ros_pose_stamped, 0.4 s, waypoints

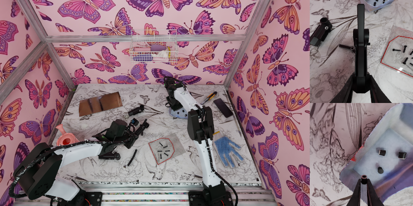R 515 -177 48, 26 -12 -96, -89 -42 -19, 10. L 300 64 71, 51 -47 -72, -67 -74 1, 30. Camera -116 -51 884, 62 0 -78, 0 -100 -1
right_pose: {position: {x: 0.5150, y: -0.1765, z: 0.0481}, orientation: {x: -0.830, y: 0.538, z: -0.144, w: 0.023}}
right_gripper: {position: 0.0103}
left_pose: {position: {x: 0.3002, y: 0.0637, z: 0.0711}, orientation: {x: 0.865, y: -0.332, z: 0.348, w: 0.139}}
left_gripper: {position: 0.0300}

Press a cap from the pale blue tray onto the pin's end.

right_pose: {position: {x: 0.4942, y: -0.1675, z: 0.1040}, orientation: {x: -0.880, y: 0.451, z: -0.137, w: 0.051}}
right_gripper: {position: 0.0000}
left_pose: {position: {x: 0.3068, y: 0.0584, z: 0.0920}, orientation: {x: 0.851, y: -0.325, z: 0.385, w: 0.149}}
left_gripper: {position: 0.0000}
